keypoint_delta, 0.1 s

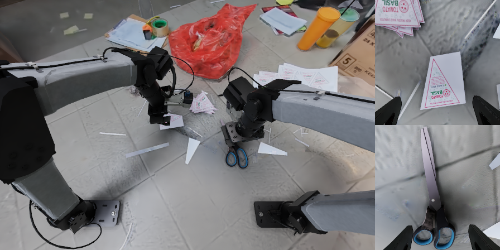R 169 509 180, 0 100 -2, 97 0 24, 70. L -79 502 282, 23 97 0, 1 0 -100, 92. Camera 552, -1 91 42, 100 1 0

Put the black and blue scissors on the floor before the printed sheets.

R500500500505500501496500499 L505507499501499496505501496
